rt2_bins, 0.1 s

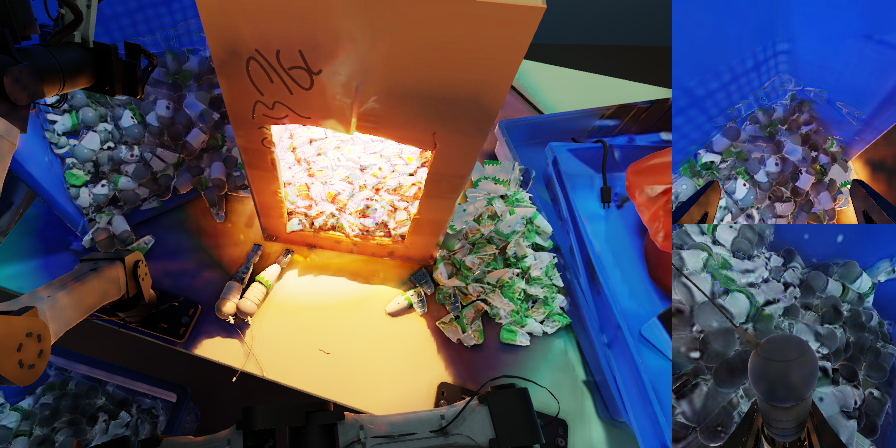R -272 323 215, -25 68 -69, 81 54 24, 30. L 270 361 687, 86 4 -51, 3 -100 -2, 92. Camera -131 -88 1107, 47 15 -87, 30 -95 0

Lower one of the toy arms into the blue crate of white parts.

0 128 128 128 127 128 128 213 128 128 128 128 128 128 0
